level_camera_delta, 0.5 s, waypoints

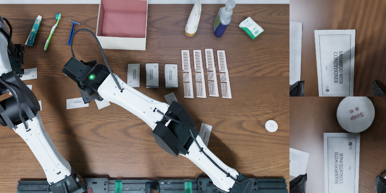R -165 831 306, -15 96 25, 92 5 38, 64. L -468 837 398, -17 99 -3, -15 1 99, 62. Camera 891, 1 95 32, 100 -1 0

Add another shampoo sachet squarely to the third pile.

R500530496500497494501 L500500500500500500501
